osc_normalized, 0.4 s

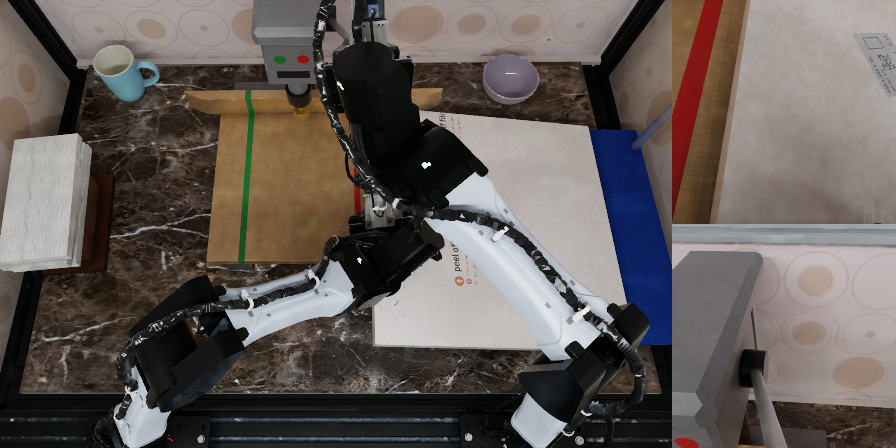R 460 -38 412, 96 9 -27, 9 -100 0, 32. L 362 -89 117, 82 -11 -56, 4 -97 24, 61. Camera -6 -15 942, 39 1 -92, 0 -100 -1

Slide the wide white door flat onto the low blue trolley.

[0.000, 0.000, 0.000, 0.000, 0.000, 0.000, 1.00, 0.006, -0.208, -0.021, 0.000, -0.001, 0.007, -0.30]
